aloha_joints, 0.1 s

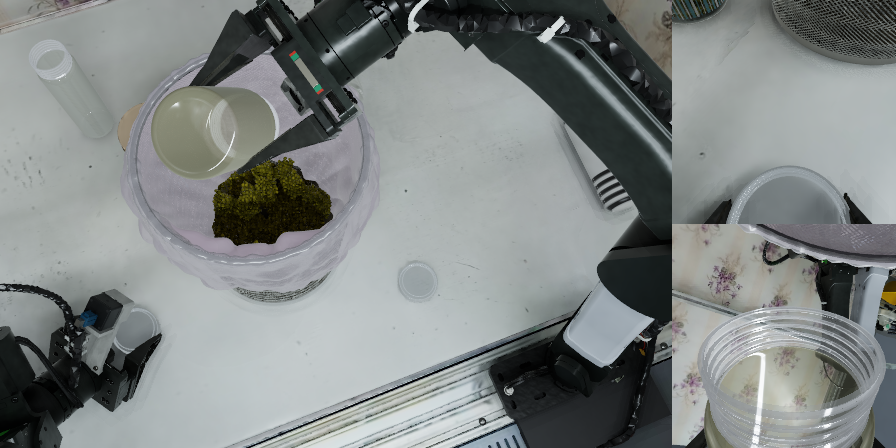R joints 27 101 119 -70 -64 111, 255 4 404, -17 92 -35, -90 -29 -32, 61. L joints 1 78 10 16 40 40, 235 198 19, 47 -63 -61, -80 -60 0, 57. Camera 13 9 835, 31 -12 -94, -35 -94 0
[0.010, 1.367, 0.168, 0.277, 0.696, 0.699, 0.61, 0.473, 1.756, 2.069, -1.224, -1.115, 1.942, 0.66]

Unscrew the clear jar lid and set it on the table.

[0.018, 1.390, 0.165, 0.298, 0.763, 0.718, 0.87, 0.481, 1.821, 2.143, -1.256, -1.109, 2.052, 0.22]
